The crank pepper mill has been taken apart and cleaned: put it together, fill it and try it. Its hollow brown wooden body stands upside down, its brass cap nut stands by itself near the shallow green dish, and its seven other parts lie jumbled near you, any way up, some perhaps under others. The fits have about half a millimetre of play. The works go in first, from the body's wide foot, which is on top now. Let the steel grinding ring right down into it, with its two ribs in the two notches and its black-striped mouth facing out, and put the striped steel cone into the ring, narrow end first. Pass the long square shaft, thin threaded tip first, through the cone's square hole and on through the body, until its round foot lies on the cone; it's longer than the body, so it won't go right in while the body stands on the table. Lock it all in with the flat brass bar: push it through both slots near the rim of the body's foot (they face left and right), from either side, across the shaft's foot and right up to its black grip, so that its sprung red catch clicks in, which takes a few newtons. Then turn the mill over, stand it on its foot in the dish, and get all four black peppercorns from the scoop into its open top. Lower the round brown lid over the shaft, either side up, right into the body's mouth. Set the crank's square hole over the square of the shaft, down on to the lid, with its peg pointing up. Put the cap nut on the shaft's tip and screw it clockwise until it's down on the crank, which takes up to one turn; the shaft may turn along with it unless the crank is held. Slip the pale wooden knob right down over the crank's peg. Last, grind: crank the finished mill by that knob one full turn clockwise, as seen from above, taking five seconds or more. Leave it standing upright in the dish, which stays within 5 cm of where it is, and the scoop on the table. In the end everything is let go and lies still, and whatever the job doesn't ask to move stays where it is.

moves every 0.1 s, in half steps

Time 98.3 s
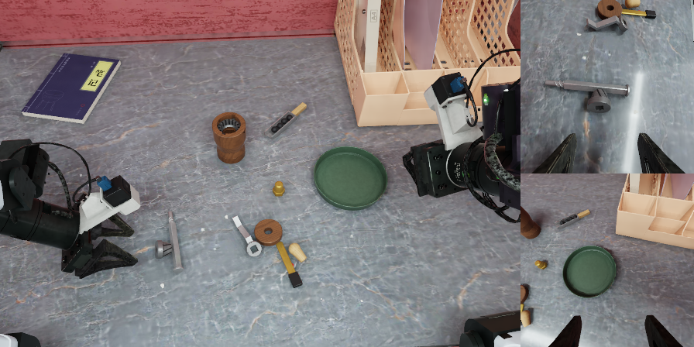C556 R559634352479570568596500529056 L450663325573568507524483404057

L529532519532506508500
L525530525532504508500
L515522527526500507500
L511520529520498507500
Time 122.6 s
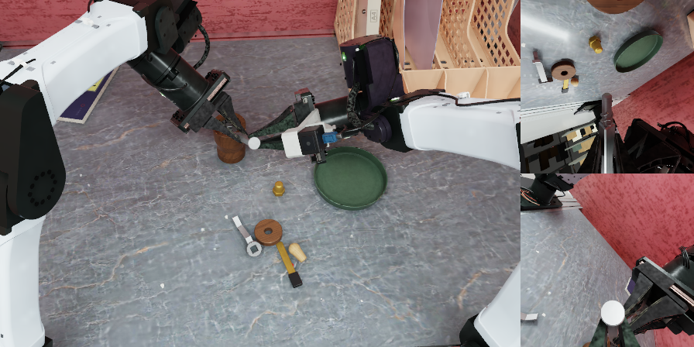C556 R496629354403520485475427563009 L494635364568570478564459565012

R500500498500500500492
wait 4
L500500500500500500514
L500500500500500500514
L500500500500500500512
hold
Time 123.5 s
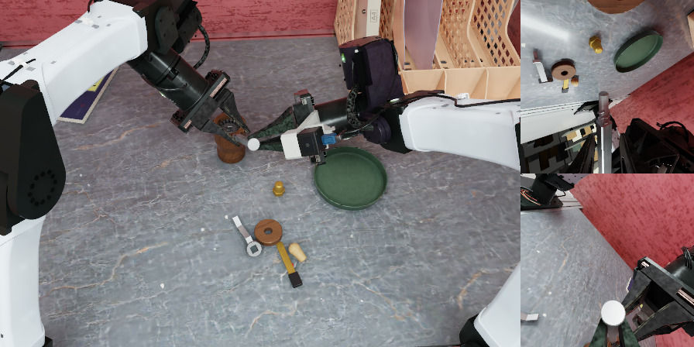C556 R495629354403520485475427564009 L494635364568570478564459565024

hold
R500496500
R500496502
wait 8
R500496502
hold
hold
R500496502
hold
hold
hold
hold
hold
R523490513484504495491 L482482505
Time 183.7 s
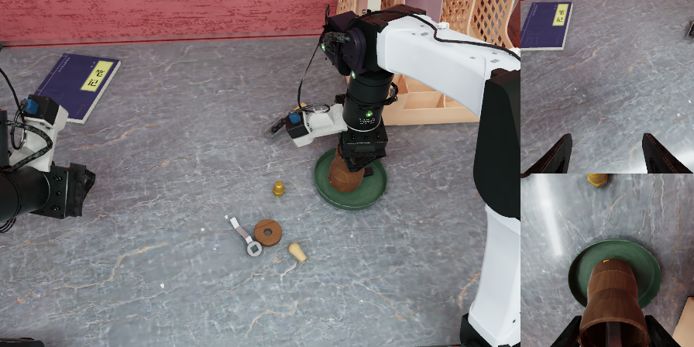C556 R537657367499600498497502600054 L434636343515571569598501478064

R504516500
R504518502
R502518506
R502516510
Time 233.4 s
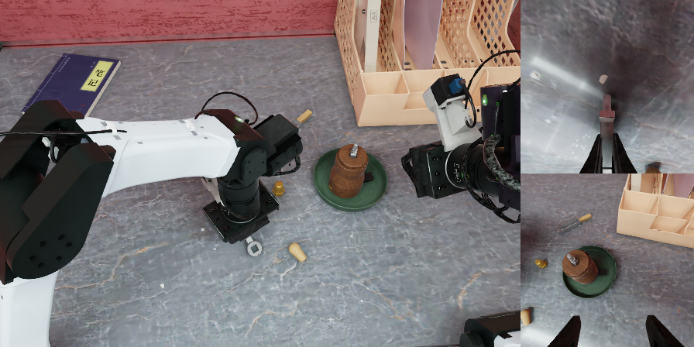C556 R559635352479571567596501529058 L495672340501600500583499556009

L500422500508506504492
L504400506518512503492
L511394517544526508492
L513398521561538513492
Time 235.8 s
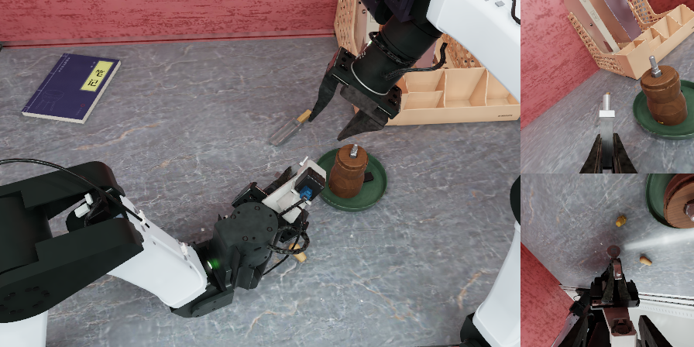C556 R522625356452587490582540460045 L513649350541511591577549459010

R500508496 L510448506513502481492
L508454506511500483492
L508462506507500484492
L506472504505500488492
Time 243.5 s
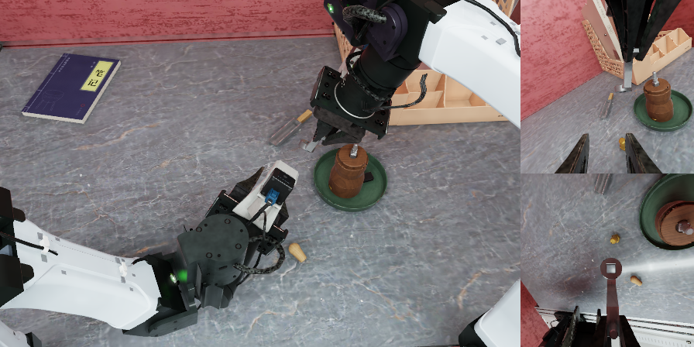C556 R522627353469594513591534475010 L503636340540511591584535459036

R598484501567496439491 L338522486452474498512
R594502509569498437491 L332544494450476506507
R575516518573498437491 L334550496450480508510
R561520527577500440491 L344552490450486508507
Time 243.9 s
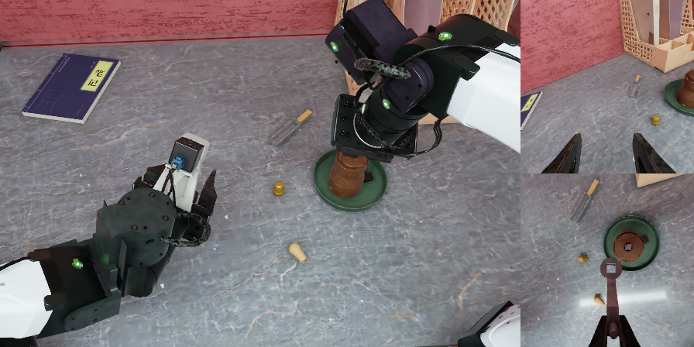C556 R533629350494592539599511488010 L476631341528525593592521467049

R542528532560502457491 L350552489448490507511
R528532535545506476491 L356554487446492507508
R518512535532508492491 L363552485442496507506
R513496527524508497491 L371538486442498501500
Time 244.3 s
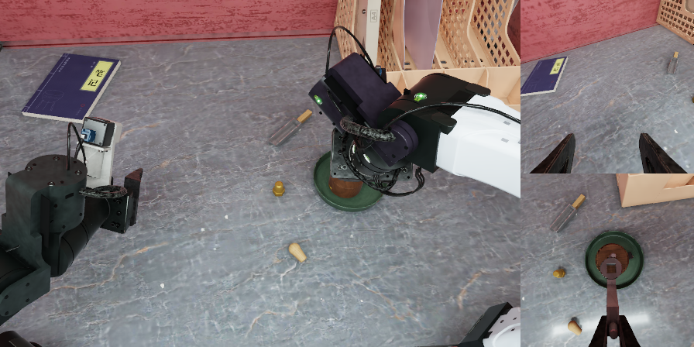C556 R536637351506585552600498491010 L448634344514545588596514477059

R509480520522506499491 L393520487436498493500
R509478516518506499491 L415516484430498489500
R511480515516506499491 L467514480446508489500
R511482513516506499491 L503524478464514492500
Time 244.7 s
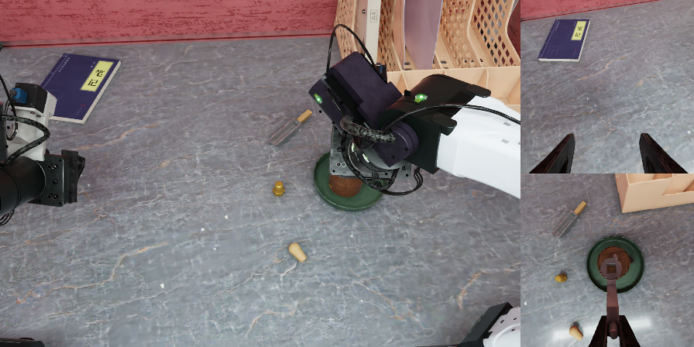C556 R536636353506583555600499490010 L431633345509567574599504485060

R511484511514506499491 L519526471480516495500
R510492504508504498491 L517508481492512498500
R504500500 L510500491496508498500
R502506496 L508498496
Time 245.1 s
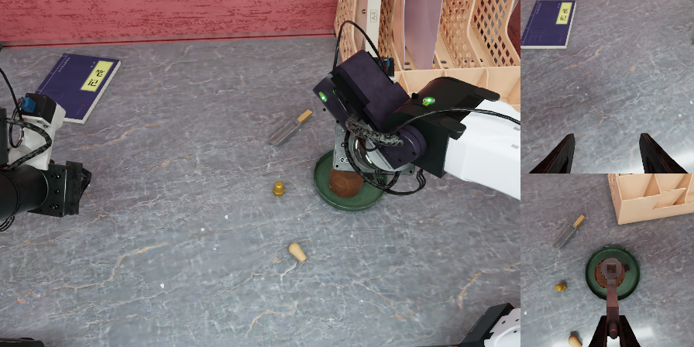C556 R538633354508580560599499488010 L433635342514572568598501480060

R500506496 L504496500
R498506496 L504494502
R498504496 L502492504
R498504496 L500492504
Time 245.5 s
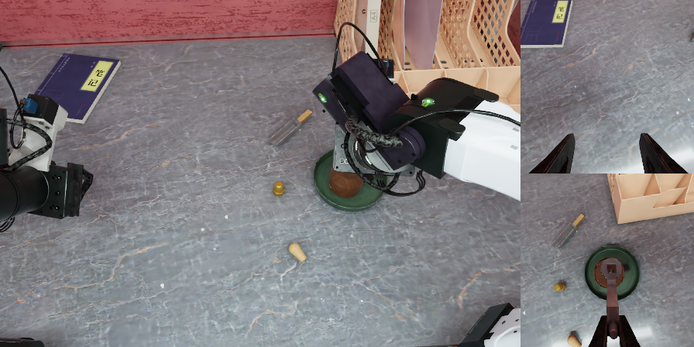C556 R538634354508580560599499488010 L434635342515572568598500478060

R498502498 L498494504
hold
hold
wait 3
R496506500
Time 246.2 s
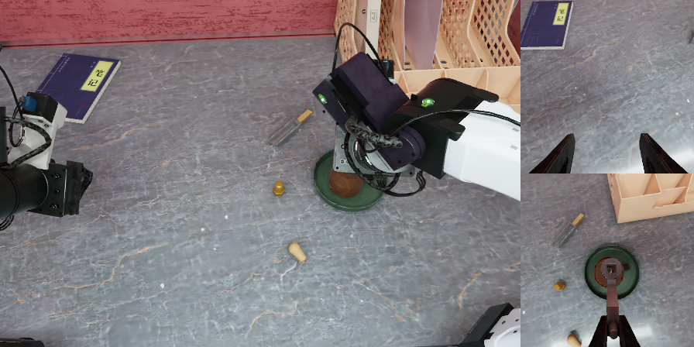C556 R538634354508580559599499488010 L434635342515571568598500478060

R494510502
R494510502
R494510502
R494510504
R496510504
R496508504
R496506502
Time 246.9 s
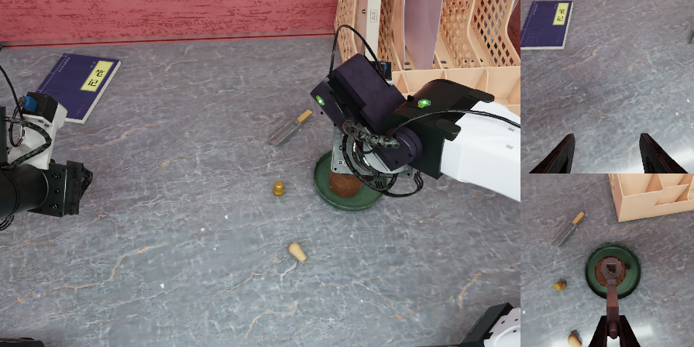C556 R537635354508581559599499488010 L434635342515571568598500478060

R498504502
hold
hold
hold
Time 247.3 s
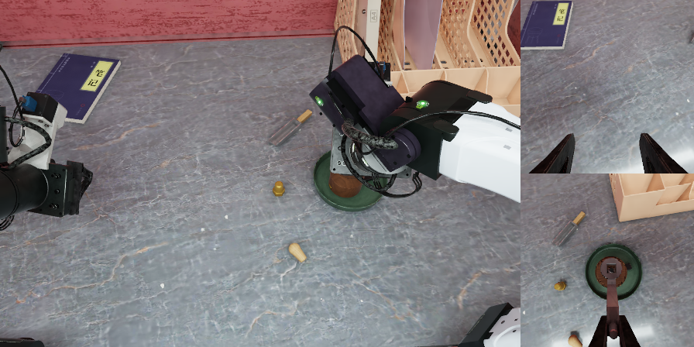C556 R537635354508580559599499489010 L434635342515571568598500478060

hold
R502502500
R502506498
R502512498
R502514500
R500514502
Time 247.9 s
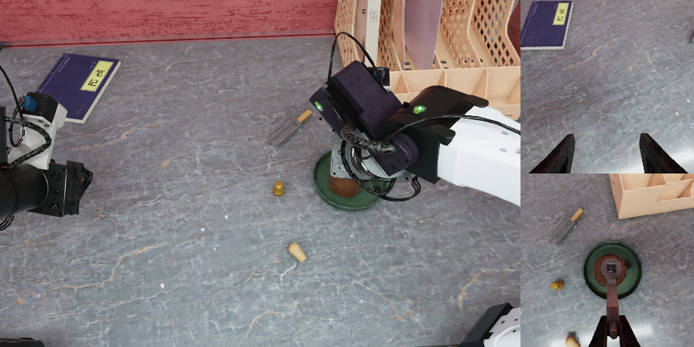C556 R537638354508581558599498489010 L434635342515571568598500478060

R498514502
R498510502
R500510502
R498512502
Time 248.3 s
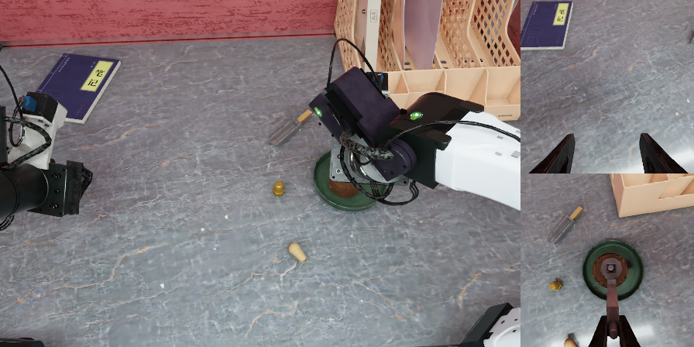C556 R537640354508581559599499489010 L434635342515571568598500478060

R500510502
R500508502
R500506502
R500504502
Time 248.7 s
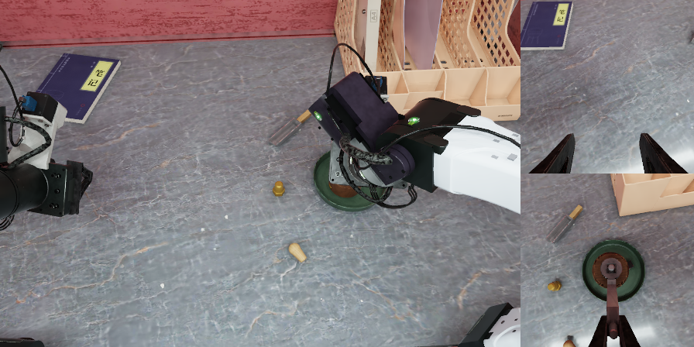C556 R537641354508581559599499489010 L434635342515571568598500478060

hold
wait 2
R500504500
R500508500
R500510500
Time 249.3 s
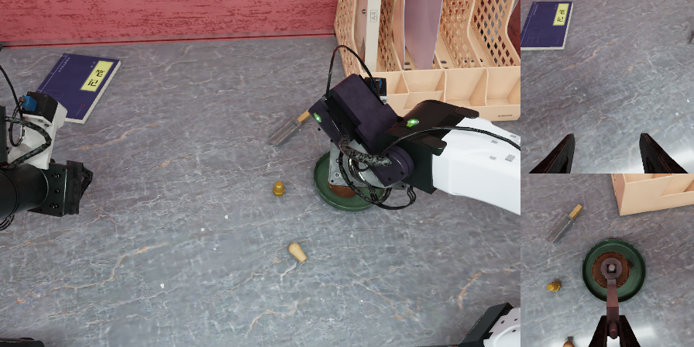C556 R537642354508581559599499489010 L434635342515571568598500478060

R500510500
R504508500500488500491
R510508500500476500491
R512504499500472500491
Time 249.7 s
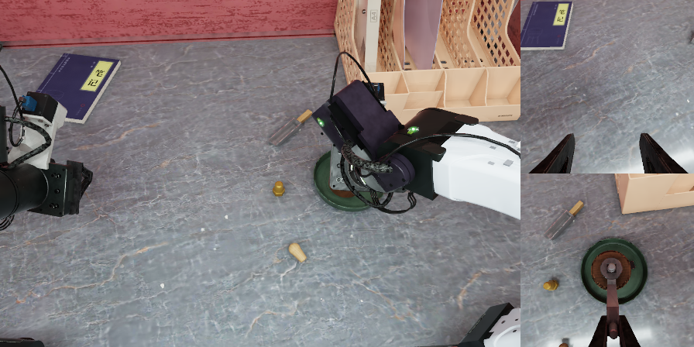C556 R538644354505580559600499493010 L434635342515571568598500478060

R508496496500470502491
R500498498500488500491
R494498498500504498491
R490498498500516498491
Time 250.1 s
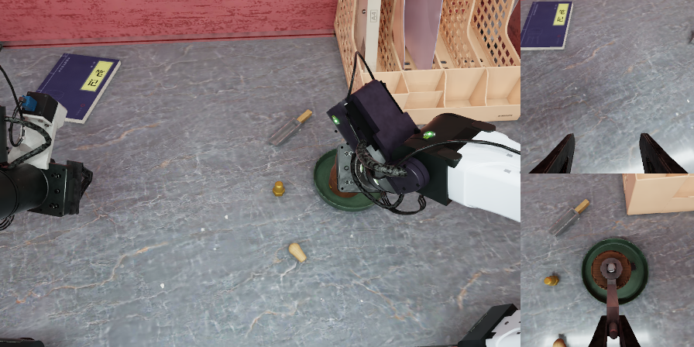C556 R538644354501580560600499498010 L434635342515571568598500478060

R490498500500526498491
R490498500498528500491
R492498500498530502491
R494498498498530502491
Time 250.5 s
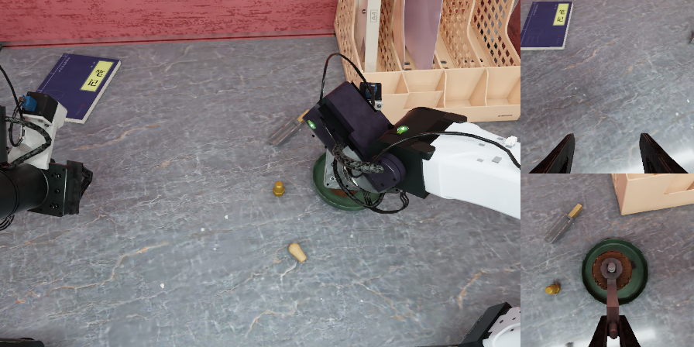C556 R536645355509580560599499486010 L434635342515571568598500478060

R494498498498530500491
R498498496498522500491
R502498496498514500491
R508498494498500500491
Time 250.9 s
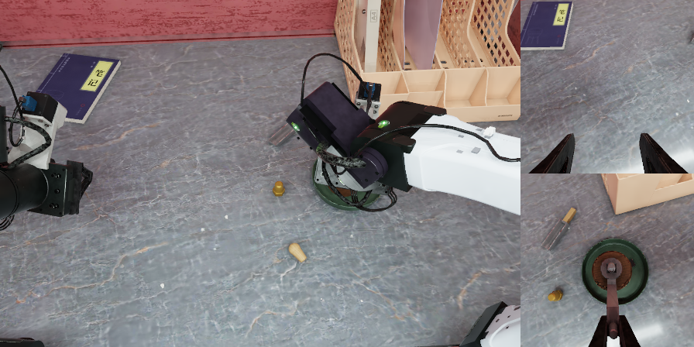C556 R535645355514580559597500477010 L434635342515571568598500478060

R512498495496490498491
R514500493496480498491
R514500491496474498491
R512500493496480498491
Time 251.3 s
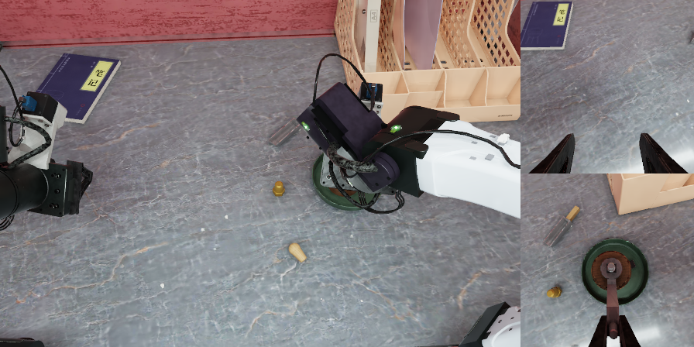C556 R536645355510579560599500484010 L434635342515571568598500478060

R508500492496486498491
R504500494496492498491
R504500494496494500491
R504500494
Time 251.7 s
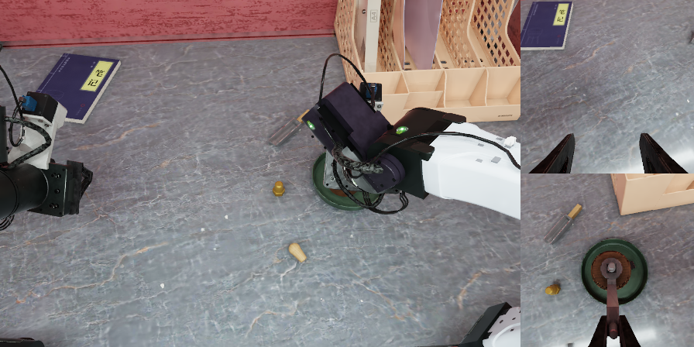C556 R536645355509580560599499487010 L434635342515571568598500478060

R504500494
R504500494
R502500494
R502502494
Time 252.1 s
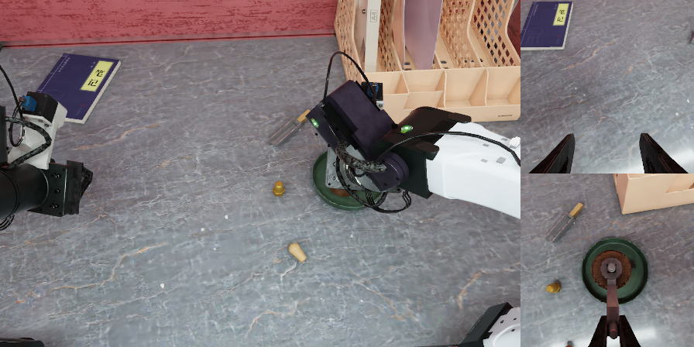C556 R536644354507580559599500489010 L434635342515571568598500478060

R502502494
R502502494
R502502496
R504502496
R504500498
R502500498
hold
R502500498500500498514
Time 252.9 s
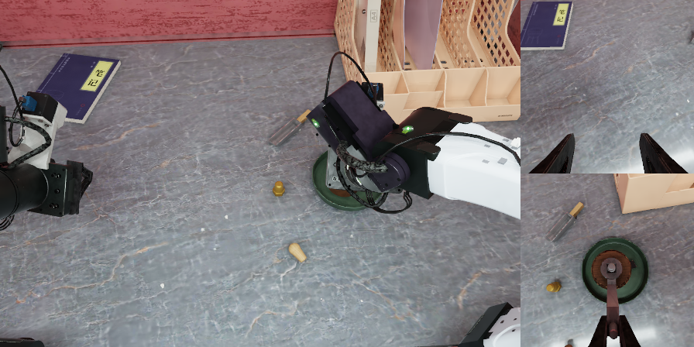C556 R536644354507580559599500489010 L434635342515571568598500478060

R502500500500500498512
R502500500500500498510
R498494506
R496494508506502502500
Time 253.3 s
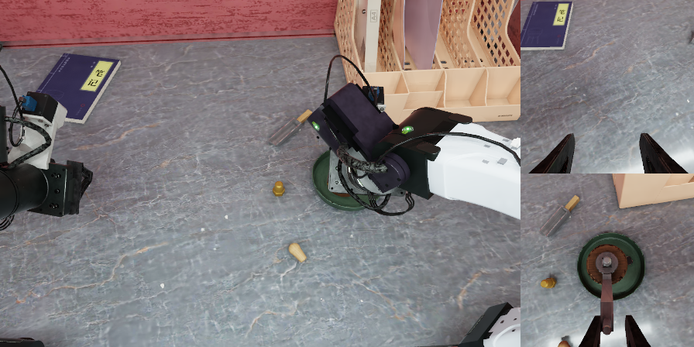C556 R537645353508582557599498489021 L434635342515571568598500478060

R496494510506502502500
R496472498506502502500
R495450486
R493430476498492500500
R489416473494484498500
R475436485478466491508
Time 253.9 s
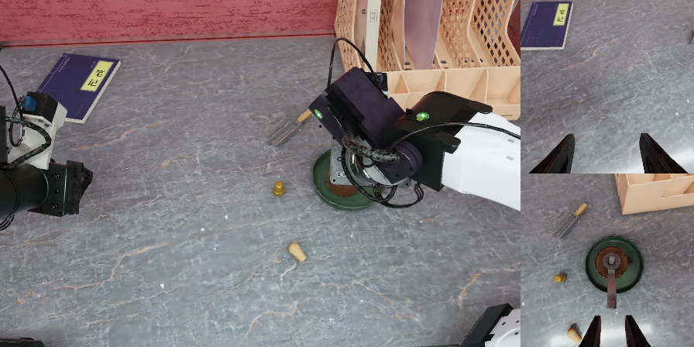C556 R536635351505582558600499493023 L434635342515571568598500478060

R460466490465448484508
R437506509453436478511
R425540520447428475507
R416566532447426477510
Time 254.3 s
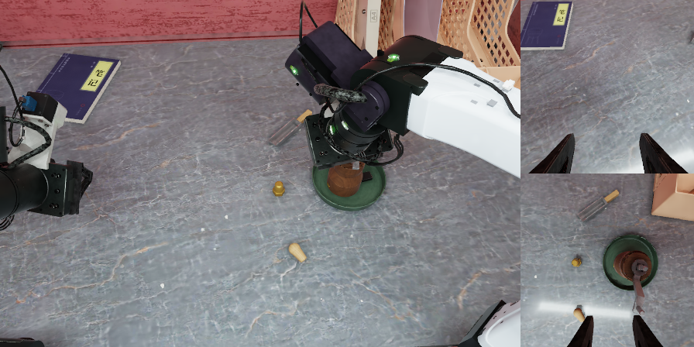C556 R525635355499591541597491522036 L434635342515571568598500478060

R412574536447424481507
R418582536449424483500
R424586532451424486500
R451594516455430488500
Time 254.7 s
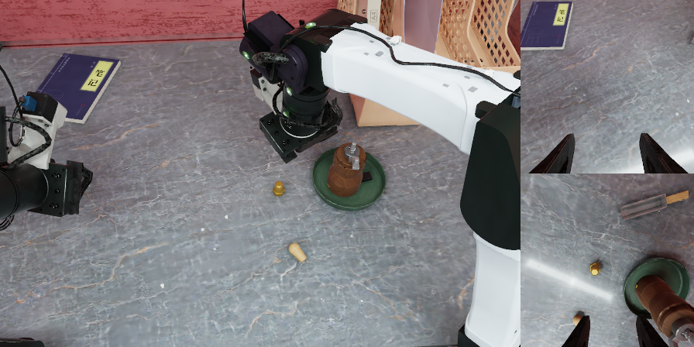C556 R512649365498598518583492556041 L434635342515571568598500478060

R472598501457438488500
R491566488468456492500
R497534488480474497500
R497506488488486501500
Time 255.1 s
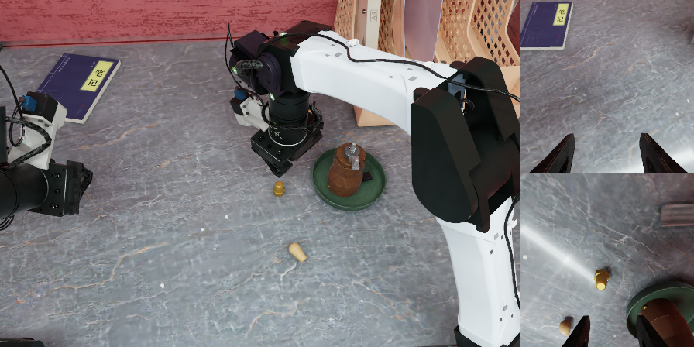C556 R510659365501600504569496572041 L434635342515571568598500478060

R496500492492492502500
R498500494492496502500
R498500494494498502500
R498504496494500500500
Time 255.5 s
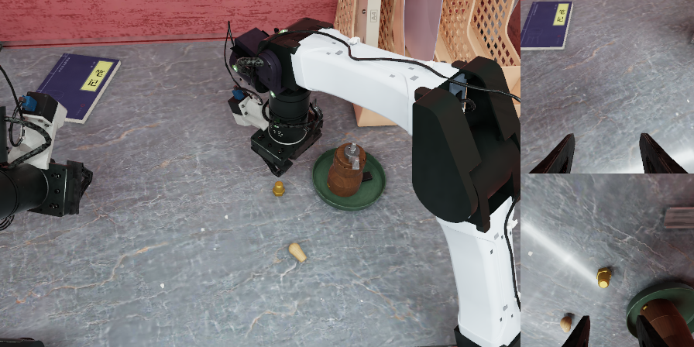C556 R509658364499600503568498574041 L434635342515571568598500478060

R500506494
R500508496
R502508498
R500506498
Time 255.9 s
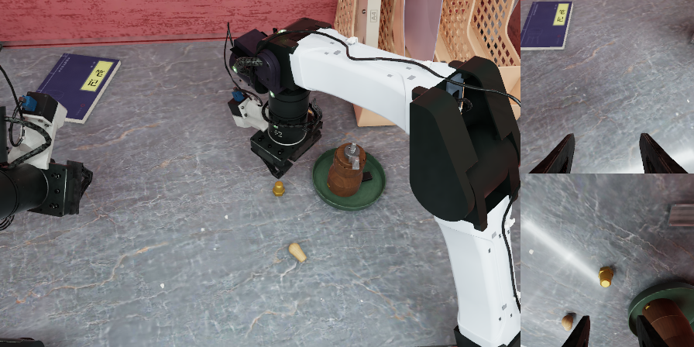C556 R509659364500600501567499574041 L434635342515571568598500478060

hold
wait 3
R494522498500502500500
R490540496500506500500
R488552495500508500500
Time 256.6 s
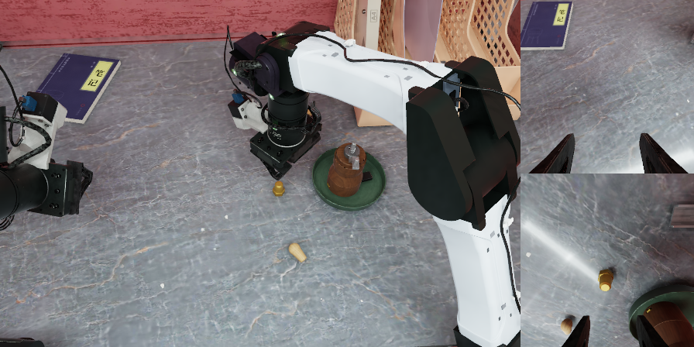C556 R509661364500600501568499573041 L434635342515571568598500478060

R488554493500508500500
R488546495
R486536497
R488530497
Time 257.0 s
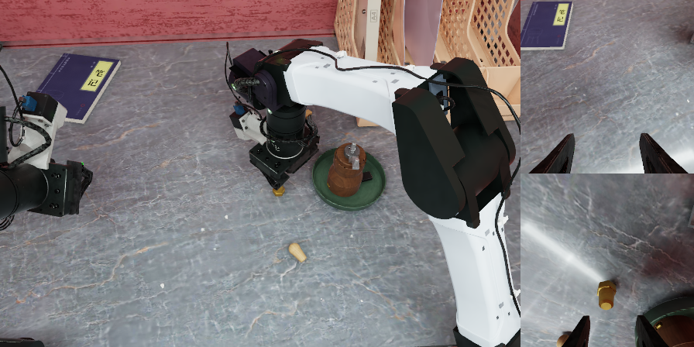C556 R509667364501600500570499571041 L434635342515571568598500478060

R490528498
R492528496
R492528494
R494528494
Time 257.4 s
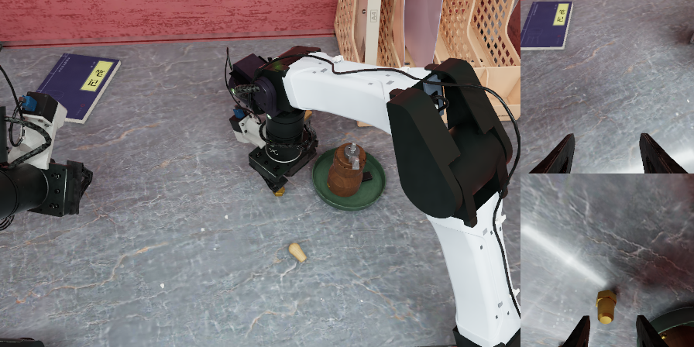C556 R509670364500600501571499571041 L434635342515571568598500478060

R494524494
R494518494
R494512494
R494510492
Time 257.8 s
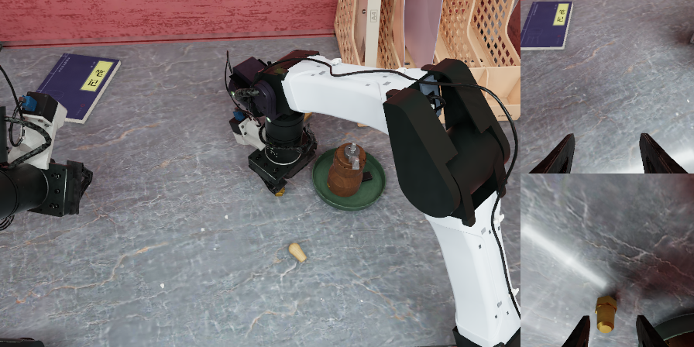C556 R508672364500600501571499571041 L434635342515571568598500478060

R496510490
R496508492
R498504496
hold
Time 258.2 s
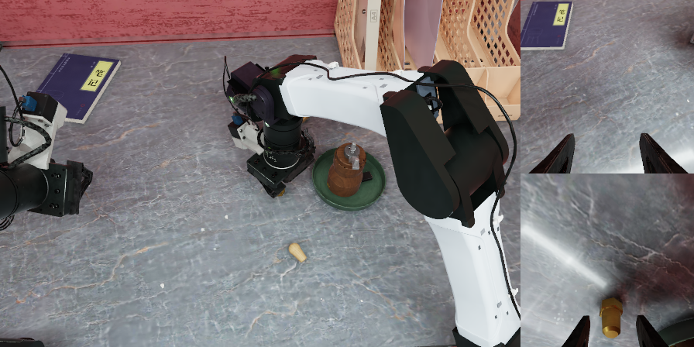C556 R508673363500600501570499571041 L434635342515571568598500478060

hold
hold
hold
R500498500500500500460
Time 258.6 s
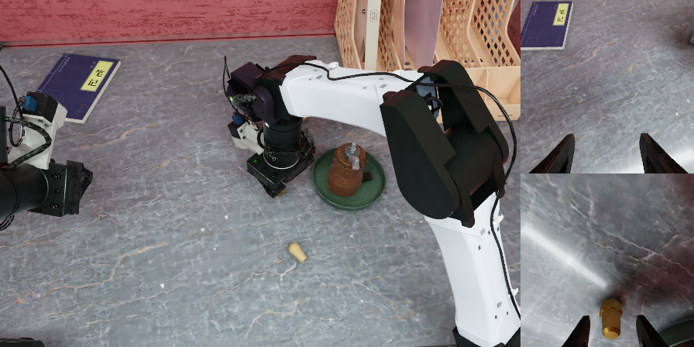C556 R508673363500600501571499571030 L434635342515571568598500478060

R500498500500500500460
R500498500500500500481
R500498500500500500484
R502498500500500500484
R500500500500500500484
R500498500
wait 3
R500472500500498500490 L544502494518498497491
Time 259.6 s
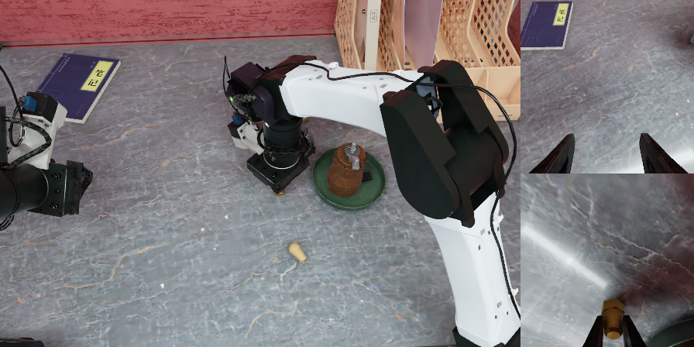C556 R508673363500600501571499571017 L434635342515571569598501478058

R502444500500496500490 L587506488536494496491
R510416502500468500490 L625504482544492492489
R516392507502440502490 L622488494547480488494
R538376508502418502490 L614474510545468486492
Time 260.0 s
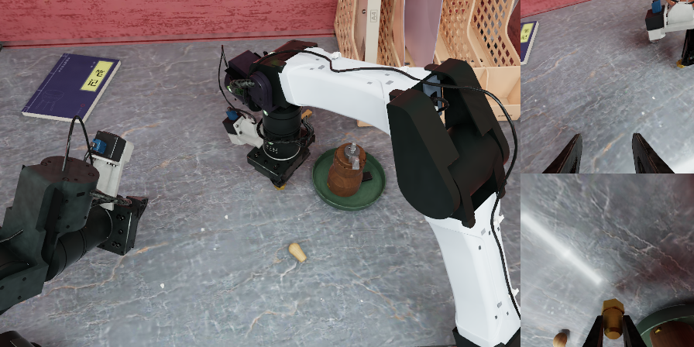C556 R508666363501600499559500581017 L458640335524560576594505466045

R558362507502406504490 L611476515543462484494
R580356510504402504490 L611478513541462482492
R590358508502398504490 L615472514541464478495
R594370503502396502490 L625456514543468474493
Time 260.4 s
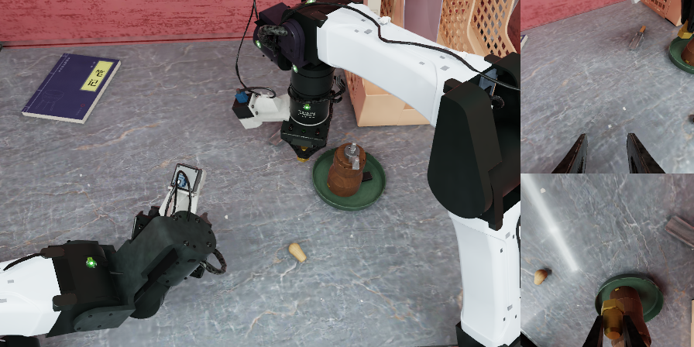C556 R518648366499600499520501598017 L479647332518551584595513472036

R594382499500394500490 L637446515544472470495
R588404492500392500490 L644450511542476470492
R584420492500392500490 L642460507539478474495
R567450491500390500490 L642468507539480478500
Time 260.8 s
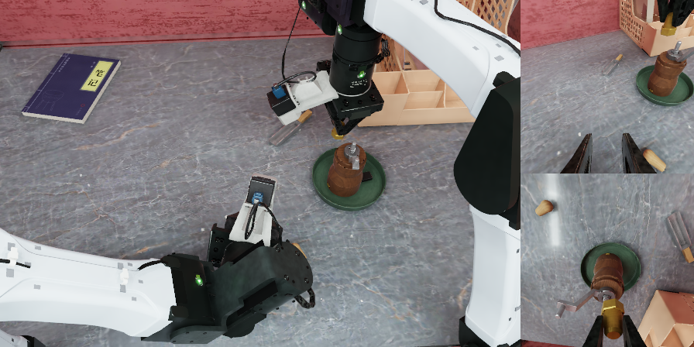C556 R531637367500600497473502596017 L505646332517534593597510479028

R552472493502390500490 L642472507537482480500
R532504492502414502490 L640476513541484482500
R520532491502440502490 L639476519543484484500
R510522498506464502490 L608476539545486486500
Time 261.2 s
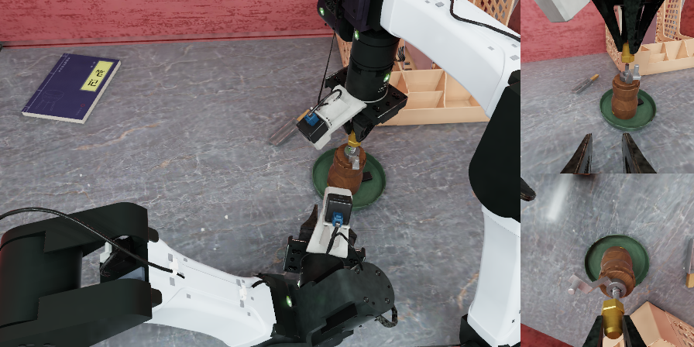C556 R536640364501600493439506579017 L529648334515516598598507483028

R504502508510480504490 L579472558543486488500
R501484512512488505490 L538464548531488489500
R504484506508494504490 L512456535521490489500
R506484502506496502490 L499458516510492491500
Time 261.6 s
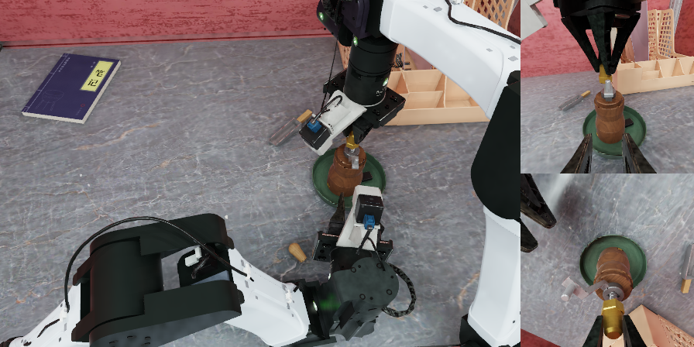C556 R535642365500600495434504575017 L537648340513501599599506487028

R506484500504496502490 L502470506506496494500
R506484500 L504482504
R506488500 L504488504
R504492498 L504492504
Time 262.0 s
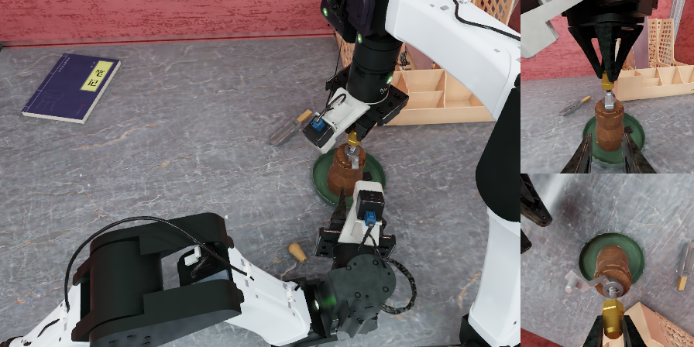C556 R536640365500600497433502574017 L537645340512499599599504488028

R502496498
L500504502
L498506502
L500506502
L500506502
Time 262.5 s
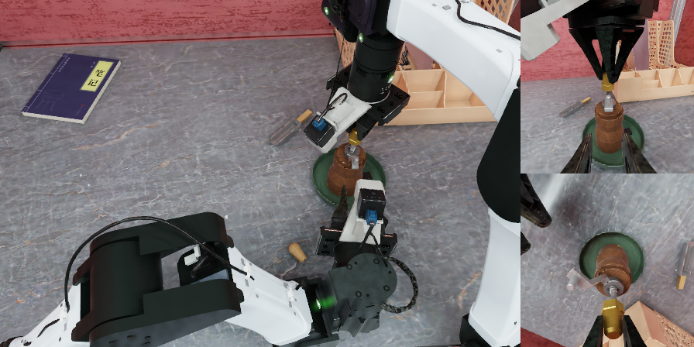C556 R536640365499600497433502574017 L537644340511499599599504489028

L500506502
L500506502
L500504500
L500504500
L500504500
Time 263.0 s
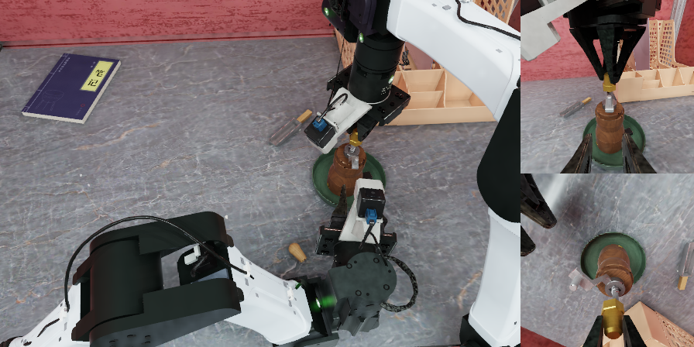C556 R536640365500600497433502574017 L537644340511499599599504489028

L500504500
hold
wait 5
R500504504 L503496518
R502508508 L506490532500504500500
